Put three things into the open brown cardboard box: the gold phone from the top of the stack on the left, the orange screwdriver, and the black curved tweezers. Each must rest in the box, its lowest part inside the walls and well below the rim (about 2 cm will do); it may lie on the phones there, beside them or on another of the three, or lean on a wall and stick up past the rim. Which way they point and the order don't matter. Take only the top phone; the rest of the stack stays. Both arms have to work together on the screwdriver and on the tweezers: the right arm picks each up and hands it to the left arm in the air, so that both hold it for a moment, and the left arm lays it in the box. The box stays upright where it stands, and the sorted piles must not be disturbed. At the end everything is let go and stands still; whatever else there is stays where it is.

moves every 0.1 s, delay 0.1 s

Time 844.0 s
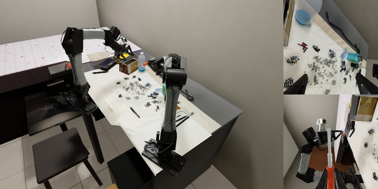C538 R507621491425501566504600502014 L476631522574567507564433462088

L525476467490499471500
L523474472492499472500
L521475474493499474500
L519476475494499475500
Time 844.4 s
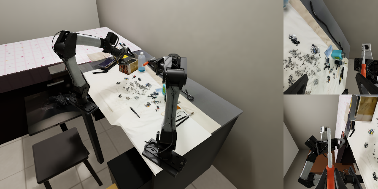C538 R507621491425501566504600502014 L480630511586551503550418472088

L518475476495499476500
L517475478495499477500
L516474479495499477500
L515474479496499478500
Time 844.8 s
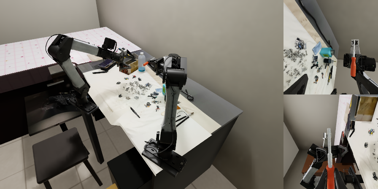C538 R507621491425501566504600502014 L484629500594534501533407483088

L515475479496499478500
L515474482497498479500
L515474485497497479500
L516474488497497479500
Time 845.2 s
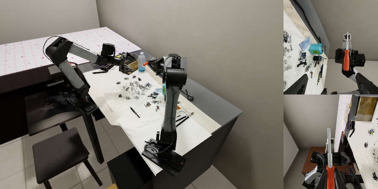C538 R507621491425501566504600502014 L487628492598521499521403490088

L516474489497496479500
L526476489498496481500
L534479487498496483500
L537480493500496487500
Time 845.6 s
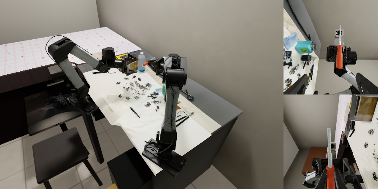C538 R507621491425501566504600502014 L494626484600506498506400497088

L535480501501496490500
L527476509503495491500
L522476510504496491500
L513483507503497493500
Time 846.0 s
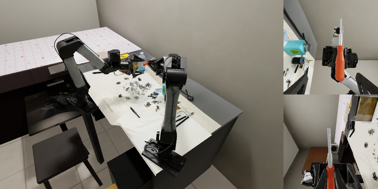C538 R507621491425501566504600502014 L502624483600502501502400498088

L509487504503498494500
L507488504503499495500
L506488504503499495500
L506488503503500495500
